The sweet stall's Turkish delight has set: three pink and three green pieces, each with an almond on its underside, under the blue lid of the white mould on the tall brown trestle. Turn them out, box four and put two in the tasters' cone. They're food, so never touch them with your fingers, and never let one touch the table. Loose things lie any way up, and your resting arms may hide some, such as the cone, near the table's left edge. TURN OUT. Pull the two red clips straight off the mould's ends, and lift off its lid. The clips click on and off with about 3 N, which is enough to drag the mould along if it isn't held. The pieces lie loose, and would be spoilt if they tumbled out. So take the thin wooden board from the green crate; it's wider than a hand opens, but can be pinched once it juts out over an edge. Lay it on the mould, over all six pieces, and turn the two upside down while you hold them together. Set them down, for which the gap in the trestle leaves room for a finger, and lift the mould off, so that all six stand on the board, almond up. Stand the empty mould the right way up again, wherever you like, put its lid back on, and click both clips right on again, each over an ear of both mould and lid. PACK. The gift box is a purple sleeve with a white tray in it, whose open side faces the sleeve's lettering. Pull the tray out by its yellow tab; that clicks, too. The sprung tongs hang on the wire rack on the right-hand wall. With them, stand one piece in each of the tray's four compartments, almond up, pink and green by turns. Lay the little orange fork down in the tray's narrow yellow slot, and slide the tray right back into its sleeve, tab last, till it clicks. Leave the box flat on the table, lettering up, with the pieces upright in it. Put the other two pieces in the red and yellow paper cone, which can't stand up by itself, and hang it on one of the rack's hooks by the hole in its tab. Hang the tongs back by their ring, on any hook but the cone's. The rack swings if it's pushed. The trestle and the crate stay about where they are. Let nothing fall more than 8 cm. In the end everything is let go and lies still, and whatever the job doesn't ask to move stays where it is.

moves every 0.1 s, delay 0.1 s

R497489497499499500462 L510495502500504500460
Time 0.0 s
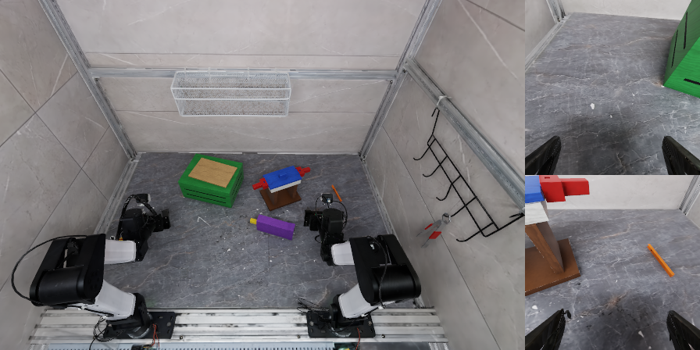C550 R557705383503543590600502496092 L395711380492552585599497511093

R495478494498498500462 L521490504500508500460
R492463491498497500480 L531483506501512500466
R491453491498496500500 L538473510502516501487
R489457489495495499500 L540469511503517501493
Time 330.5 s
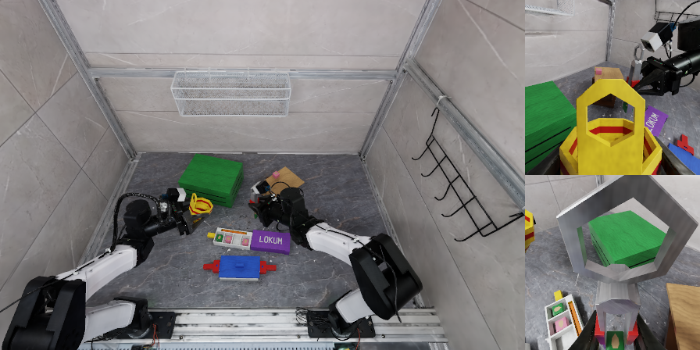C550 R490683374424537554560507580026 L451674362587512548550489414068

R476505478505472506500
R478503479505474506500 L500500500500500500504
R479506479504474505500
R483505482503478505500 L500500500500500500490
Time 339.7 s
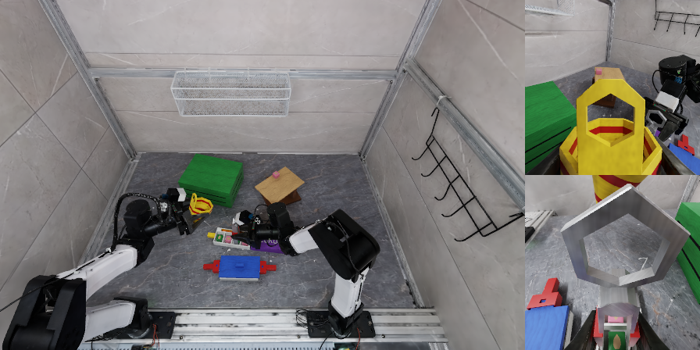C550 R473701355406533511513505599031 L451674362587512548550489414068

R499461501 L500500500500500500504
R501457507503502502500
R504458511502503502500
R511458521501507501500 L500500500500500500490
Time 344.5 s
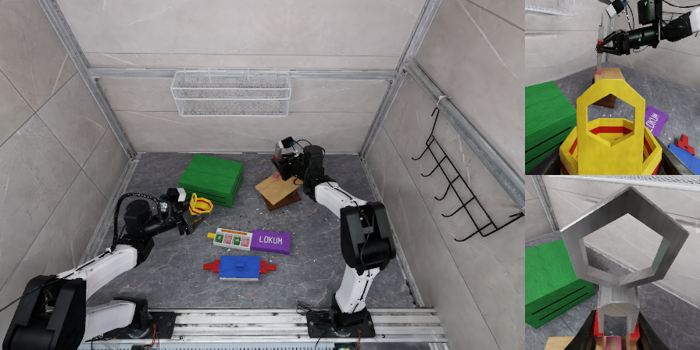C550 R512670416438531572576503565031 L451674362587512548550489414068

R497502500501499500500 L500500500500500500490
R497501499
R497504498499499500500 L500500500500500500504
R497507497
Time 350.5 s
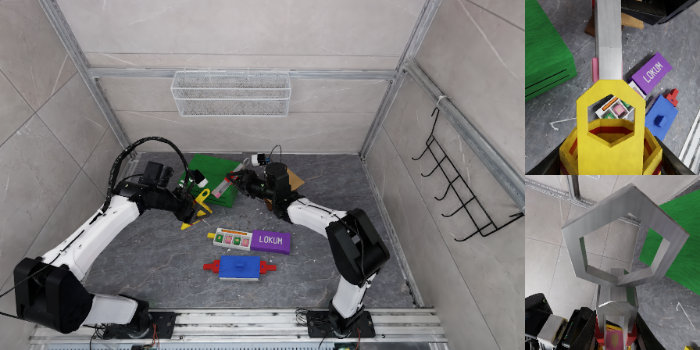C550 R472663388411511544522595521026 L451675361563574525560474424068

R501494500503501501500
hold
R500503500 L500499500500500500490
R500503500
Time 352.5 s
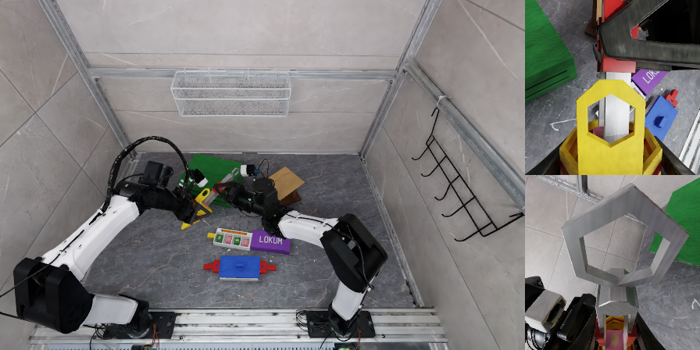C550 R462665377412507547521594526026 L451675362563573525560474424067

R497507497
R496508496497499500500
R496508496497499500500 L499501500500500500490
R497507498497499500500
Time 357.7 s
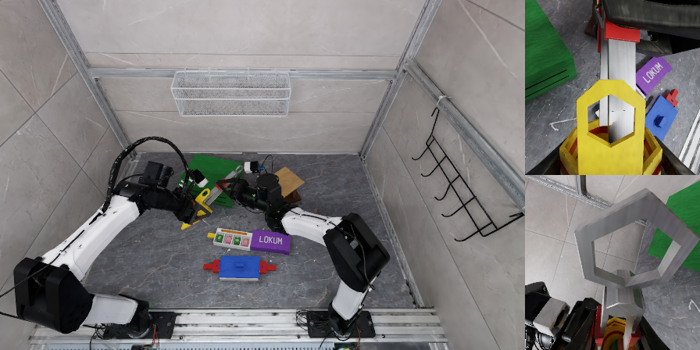C550 R465664380412508546521595524031 L451675362563573525560474424067

R500503500 L500500500500500500490
R500502500
L500500500500500500504
hold
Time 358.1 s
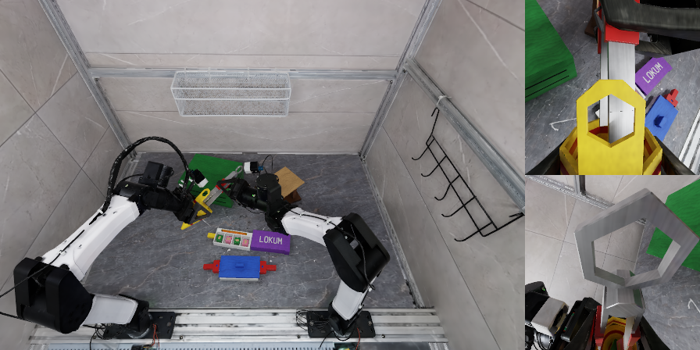C550 R465664380412508546521595523031 L451675362563573525560474424067

hold
L500500500500500500490
hold
L500500500500500500504
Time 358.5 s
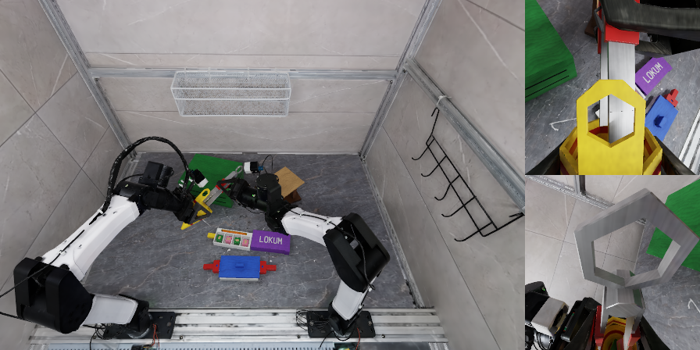C550 R465664380412508546521595523031 L451675362563573525560474424067

R508498509501500499492
R516494517502500498492
R523490523502501497492 L500500500500500500490
R525486524503500496495
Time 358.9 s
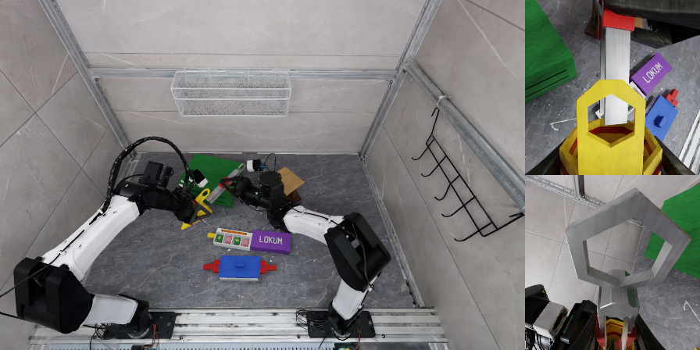C550 R469664384412509547522595523026 L451675362563573525560474424068

R527489517502502494495 L500500500500500500504
R530493511501503492500
R536498503499508490506 L503502498501504495500
R541500500498511488500 L507505496502508490490
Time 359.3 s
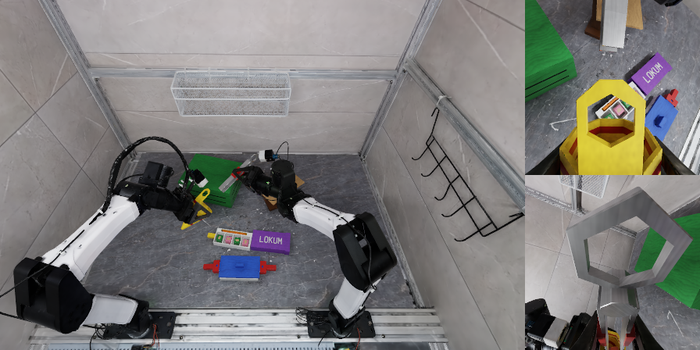C550 R479660391415512551528593524024 L451675361564573524560474424068

R533504498498510489500 L507505496502508490490
R536513498496513487500 L509502496504510488504
R540525499494516485500 L512500496506512486500
R538529499492515486500 L511500496505511488490
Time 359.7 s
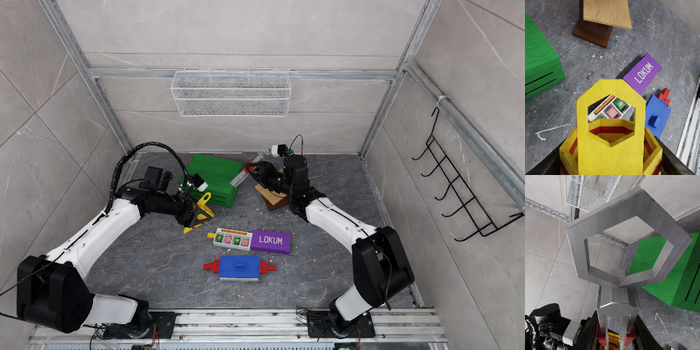C550 R490655390422517560537590523024 L453678360572567520552468420068

R543526499493516486500 L512501495505512487490
R545523500494517486500 L513501496505513486504
R540523499494515487500 L511504497504511487500
R542522499494517486500 L511506496503512486490
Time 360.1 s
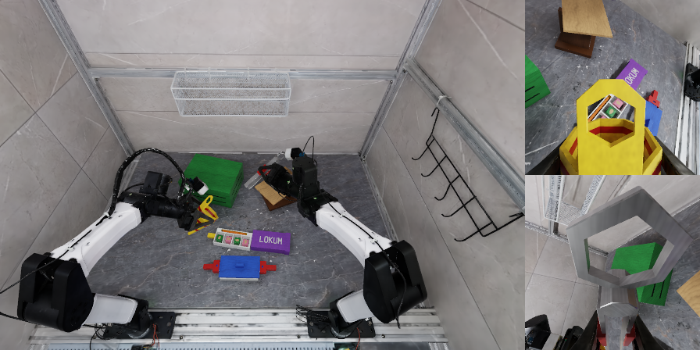C550 R502657390434527570550586513024 L456680358581557514539466414068

R544523498494518485500 L512505495504513485490
R540523498494516486500 L511504496503512487504
R544523497493517486500 L512505494503512486500
R547523498493517485500 L512504493504513485490
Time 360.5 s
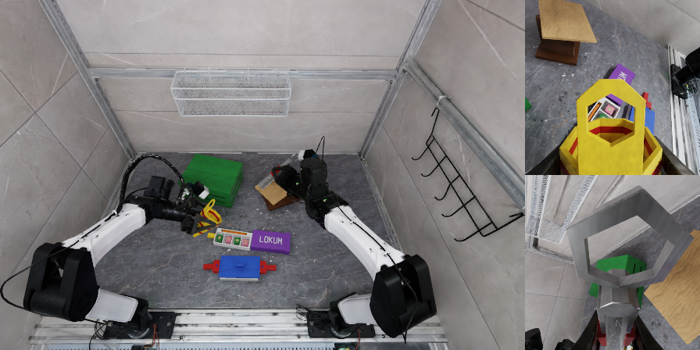C550 R514658389449535578560580503024 L459682356588547507526464410068

R542523497493516487500 L511504493503512486490
R544522497494516486500 L507502496502508490504
R546522496494517485500 L504498497502505494500
R542522496494516487500 L503498498501503496490
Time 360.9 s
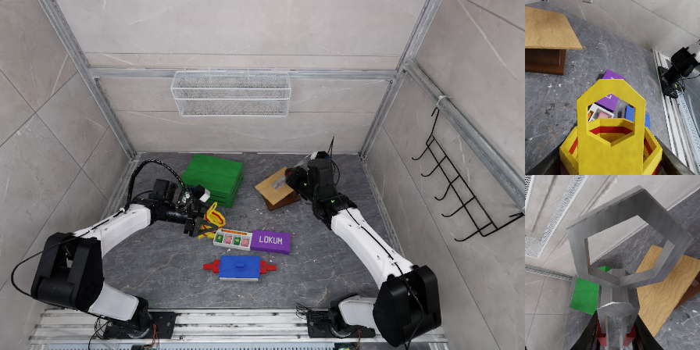C550 R525659389464542584568573492024 L461684355593537500514464408068

R545521496494517486500 L502499498499503497490
R547521495493518486500 L501500498499502498504
R542520495493516487500 L501501497498502498500
R545519495494517486500 L501502498498501499490
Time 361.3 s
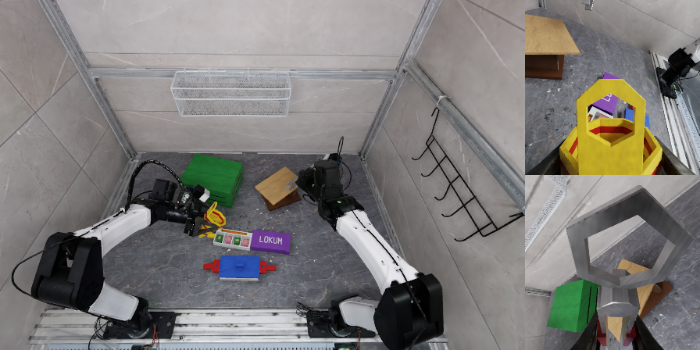C550 R538661388482547586573565479024 L462683355594535499512466407068

R547518494494517486500 L500502498
R543516495495516487500 L500502499498500500504
R546517494494517486500
R547518493494518486500 L500501499499500500490
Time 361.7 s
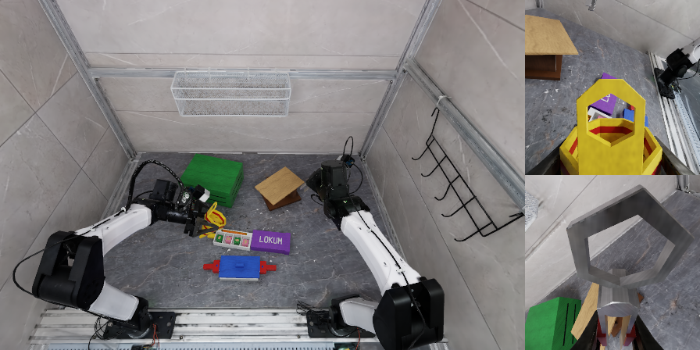C550 R550662388500550587576557467024 L462683355594534498511465407068

R542518493494516487500
R545518493493517486500 L500500500499500500504
R547518492493518486500 L500501500
R543518493493516487500 L500500500500500500490
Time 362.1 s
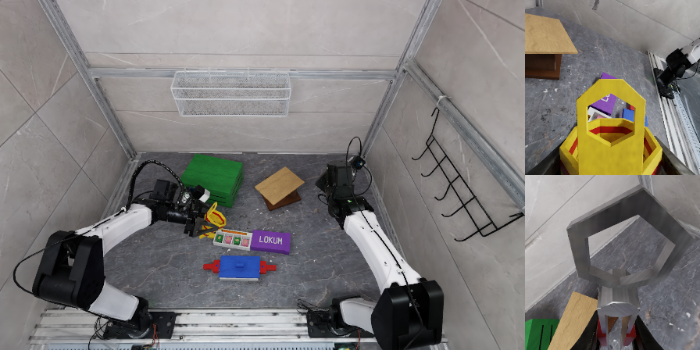C550 R562662387518550585576548455024 L462683355594534498511464407068

R545519493493518486500
R546521494492518486500 L500499500500500500504
R542521495492517487500
R545519495493518487500 L500499500500500500490
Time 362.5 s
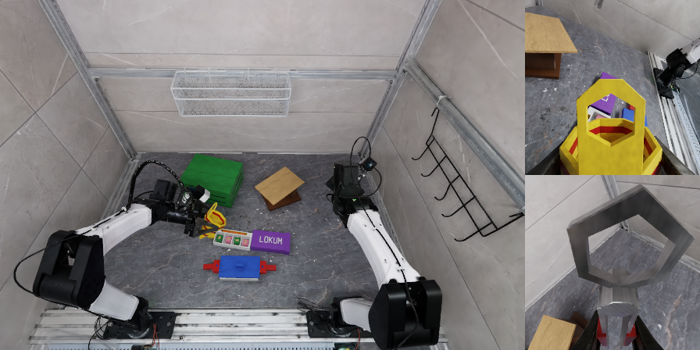C550 R574663385536550579572538443024 L462683355594534497511464407068

R546517495494518486500
R541515495495516487500 L500499501501500500504
R544515494495517487500
R545514494495518486500 L500499501501500500490
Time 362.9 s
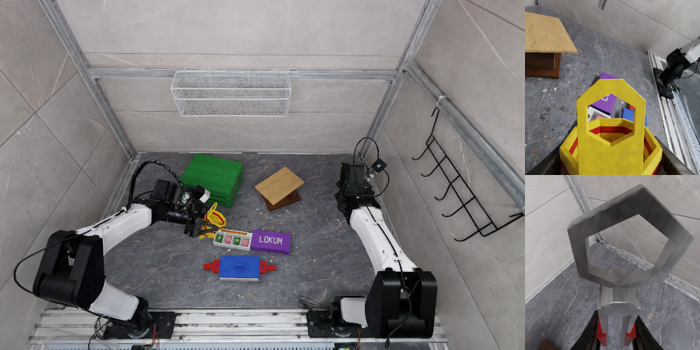C550 R586665384553548571567528431024 L462683355594534497511464407068

R540513495496517487500
R543514495495518487500 L500499501501500500504
R544513494495519486500
R540512494496517488500 L500499500501500500490
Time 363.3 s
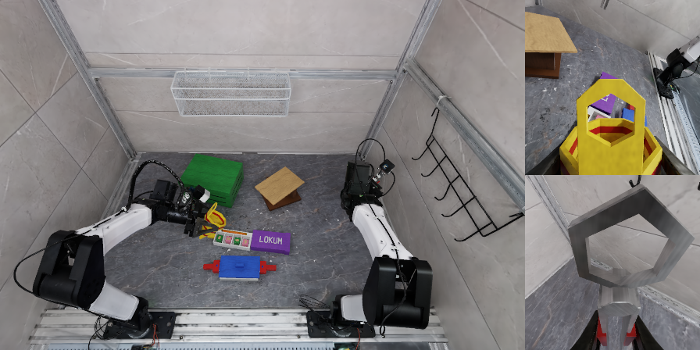C550 R598666384567543561559520421024 L462683355594534497511464407068

R543511493496518487500
R542509492497518487500 L500499500500500500504
R538510493496516488500
R534510493496515490500 L500499500500500500490
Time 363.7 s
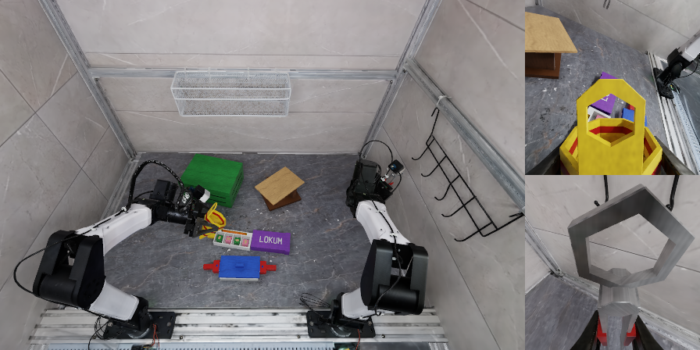C550 R610667383580535549548512413024 L462683355594534497511464407068

R529508493497513492500 L500499500
R527507494497512494500 L500499500500500500504
R522506495498510495500
R518504497499509496500 L500500500500500500490
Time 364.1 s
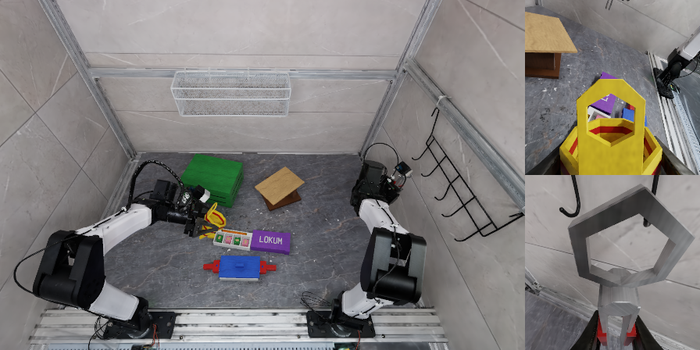C550 R619669382586531540540507408024 L462683355594534497511464407068

R515502498500508497500
R514501499500507498500 L500499501500500500504
R514502498499507499500
R513504498499507499500 L500499501500500500490
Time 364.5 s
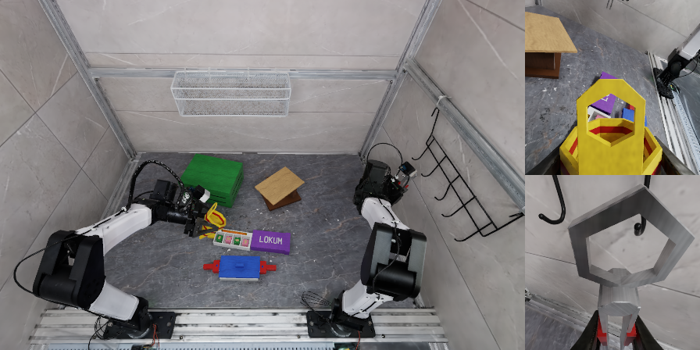C550 R623668382588530536536506407024 L462684354594534497511464407068

R513505498498507499500
R511507497498506499500 L500500501501500500504
R508508497498505499500
R505507497498504499500 L500500500500500500490
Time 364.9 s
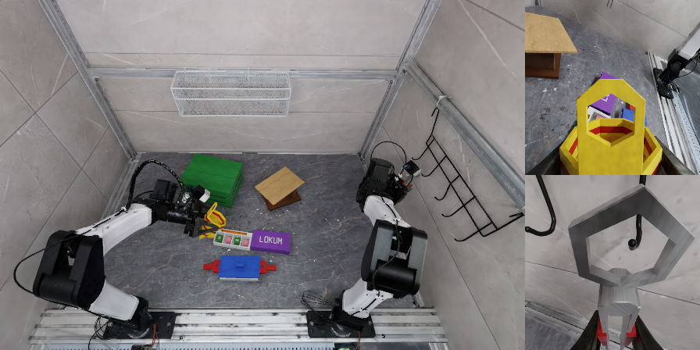C550 R626668382589529534533507406024 L462683355594534497511464407068

R504507498498504499500
R503507498498504499500 L500500500500500500504
R503507498498504500500
R503506498499503500500 L500500500500500500490
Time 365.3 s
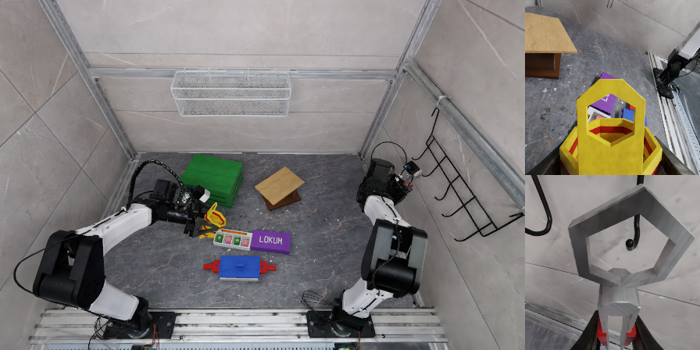C550 R626668381590529533532506406024 L462683355594534497511464407068

R502502498
R501500498 L500500500500500500504
hold
L500500500500500500490
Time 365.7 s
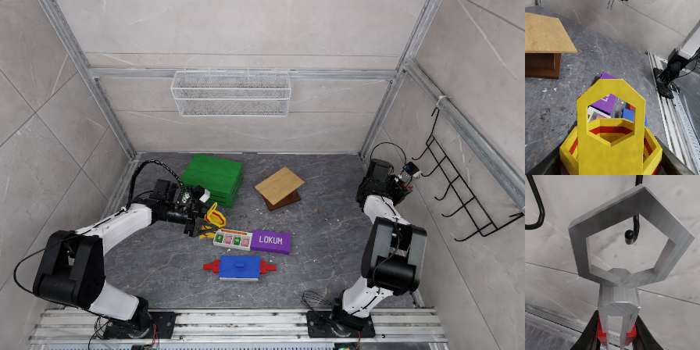C550 R627669381591529531531504405024 L462683355594534497511464407068

hold
L500500500500500500504
R506501501500503500500
R512501501499505499500 L500500500500500500490
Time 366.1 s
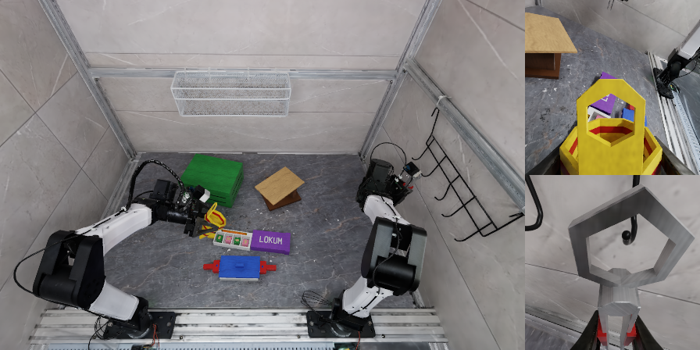C550 R627669381591529530530505405024 L462683355594534497510464407068

R516501501499506499500
R517503499498505500500 L500500500500500500504
R516502498499505500500
R514501498499504500500 L500500500500500500490
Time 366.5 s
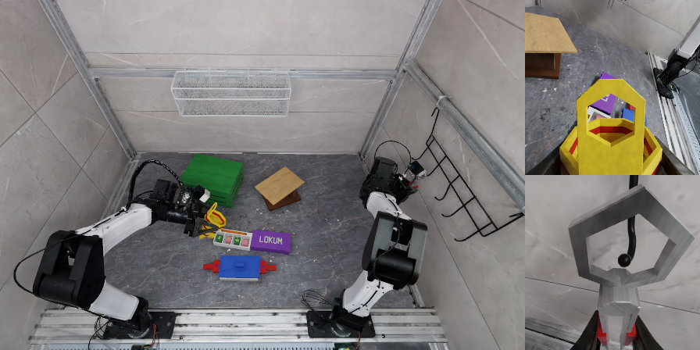C550 R632669381593528525524505403024 L462683355594534497510464407068

R511502499499503500500
R506502499 L500500500500500500504
R502501499
R500504499 L500500500500500500490
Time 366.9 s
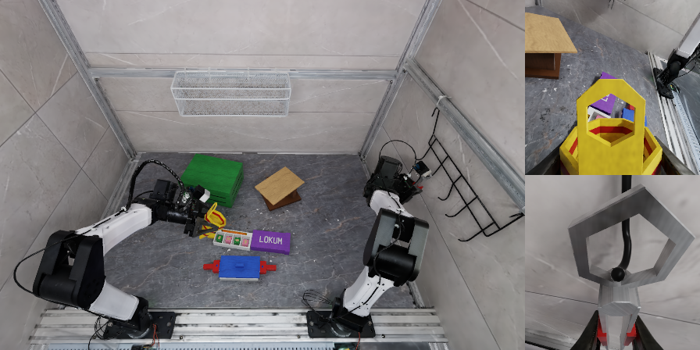C550 R635669381593528522521505402024 L462683355594534497510464407068

R500507500
R500508500 L500500500500500500504
R499511500
R499512499 L500500500500500500490
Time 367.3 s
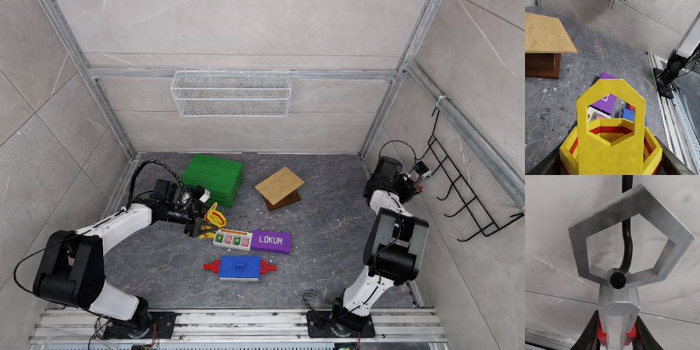C550 R636670381594528522521505402024 L462683355594534497510464407068

R499512499
R499512498 L500500500500500500504
R498512497
R498512497497500501500
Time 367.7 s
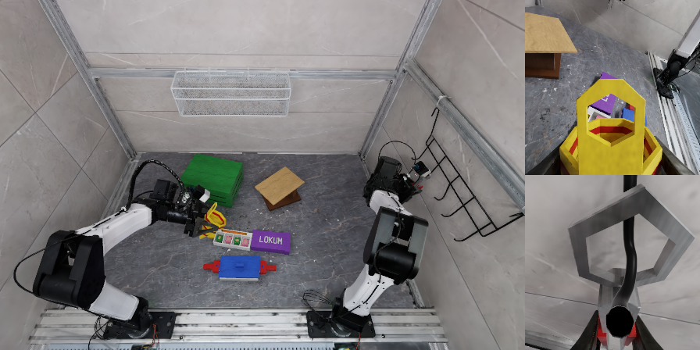C550 R636670382594527522521506402024 L462683355594534497510464407068

R498512497497500501500 L500500500500500500490
R498512497497500501500
R498510497 L500500500500500500504
R498506498
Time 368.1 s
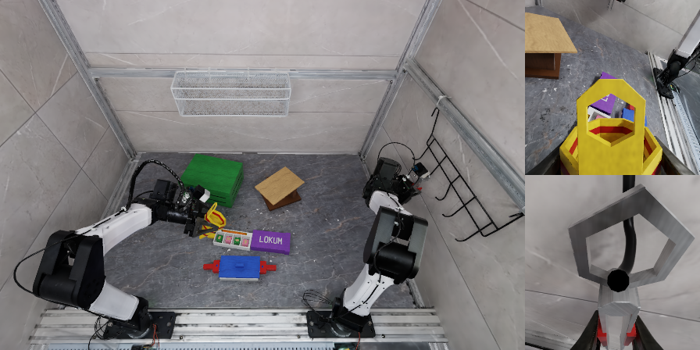C550 R636672381594528521521505402024 L462683355594534497510464407067

R499502500
L500500500500500500490
hold
R500499500500500500537 L500500500500500500504
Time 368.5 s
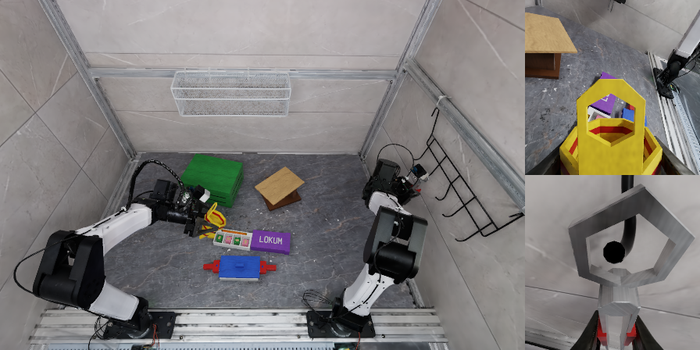C550 R636673381594528521521504402024 L462683355594534497510464407067

R500499500500500500537
R500499500500500500520
L500500500500500500490
hold
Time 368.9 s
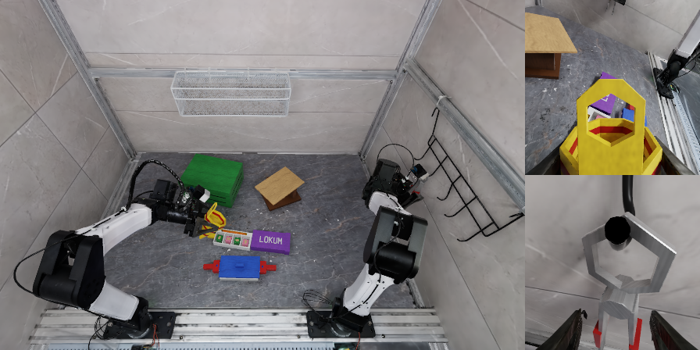C550 R636673381594528521521504402060 L462683355594534497510464407068

L500500500500500500504
hold
hold
L500500500500500500490
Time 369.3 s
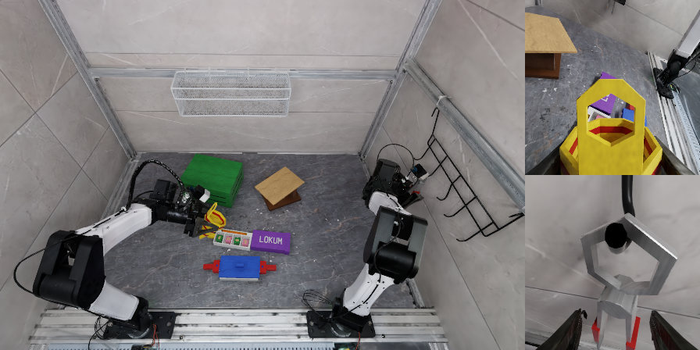C550 R636673381594528521521504402060 L462683355594534497510464407068

hold
R487502501500499501500 L500500500500500500504
R475504502500499503500
R477504500
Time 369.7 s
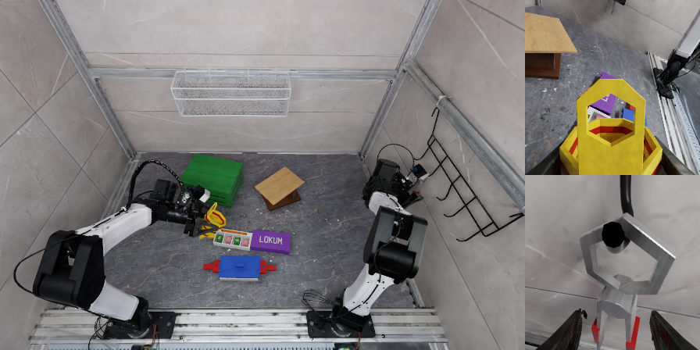C550 R635673381594528521520504402060 L462683355594534497510464407067

R474504498499499503500 L500500500500500500490
R477501494499501503500
R478500492499501503500 L500500500500500500504
R482497493
